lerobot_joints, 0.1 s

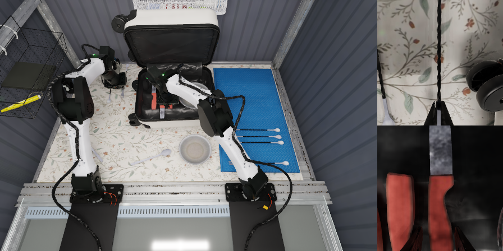R joints 43 144 129 -61 13 41, 428 34 43, 34 -1 -94, 0 -100 1, 39. L joints -1 132 110 -50 6 -5, 520 277 51, 31 -11 -94, 3 -99 12, 6. Camera -179 -47 827, 52 -1 -86, -1 -100 1
{"right_j1.pos": 42.8, "right_j2.pos": 143.7, "right_j3.pos": 129.3, "right_j4.pos": -61.4, "right_j5.pos": 13.5, "right_j6.pos": 40.5, "right_grip.pos": 42, "left_j1.pos": -1.0, "left_j2.pos": 132.0, "left_j3.pos": 109.7, "left_j4.pos": -49.7, "left_j5.pos": 5.9, "left_j6.pos": -5.1, "left_grip.pos": 6}

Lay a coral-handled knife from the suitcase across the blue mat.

{"right_j1.pos": 42.6, "right_j2.pos": 142.9, "right_j3.pos": 127.2, "right_j4.pos": -59.5, "right_j5.pos": 13.0, "right_j6.pos": 40.0, "right_grip.pos": 0, "left_j1.pos": -1.0, "left_j2.pos": 132.0, "left_j3.pos": 109.7, "left_j4.pos": -49.7, "left_j5.pos": 5.9, "left_j6.pos": -5.1, "left_grip.pos": 0}
